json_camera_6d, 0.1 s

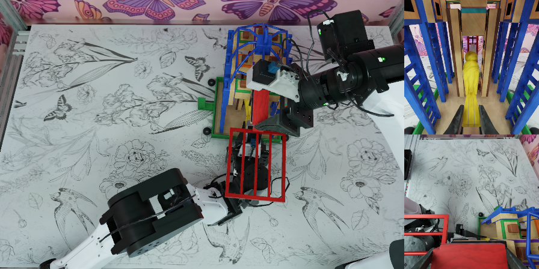R 113 -51 668, -71 19 68, 10 -92 37, 76. L 114 -19 867, 9 -88 47, 100 8 -3, 18. Camera 866, 0 -40 -92
{"right": {"position": [0.113, -0.051, 0.668], "rotation": [-0.700, -0.328, -0.634, 0.101, -0.925, 0.367], "gripper": 0.076}, "left": {"position": [0.114, -0.019, 0.867], "rotation": [0.012, -0.468, -0.884, 0.996, 0.085, -0.031], "gripper": 0.018}}

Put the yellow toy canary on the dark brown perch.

{"right": {"position": [0.113, -0.051, 0.668], "rotation": [-0.700, -0.327, -0.635, 0.100, -0.925, 0.366], "gripper": 0.071}, "left": {"position": [0.117, -0.028, 0.868], "rotation": [0.004, -0.461, -0.887, 0.995, 0.093, -0.044], "gripper": 0.000}}
